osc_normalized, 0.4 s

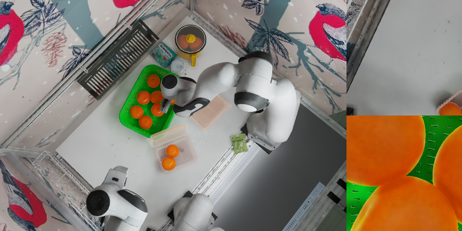R 466 -86 63, -1 0 -100, 33 -94 0, 60. L 299 396 452, 0 -1 -100, 42 -91 1, 0. Camera 211 190 1523, 12 -14 -98, -74 -67 1

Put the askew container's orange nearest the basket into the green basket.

[0.001, 0.000, -0.001, 0.000, 0.000, 0.000, -0.43, 0.000, 0.000, 0.000, 0.000, 0.000, 0.000, 1.00]
